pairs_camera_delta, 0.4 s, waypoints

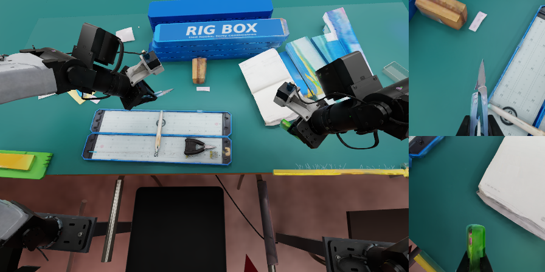R 232 -17 520, -22 14 97, 70 -67 25, 11. L -155 -120 583, 52 6 85, 47 81 -34, 20. Camera 568, -5 -40 -92

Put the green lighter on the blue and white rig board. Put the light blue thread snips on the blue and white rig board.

R: position x=-145 y=-39 z=+16 rotation rx=+0.5 ry=-12.0 rz=-21.8 grip=-11 | L: position x=-110 y=+43 z=+3 rotation rx=-1.0 ry=+12.4 rz=+26.3 grip=-18
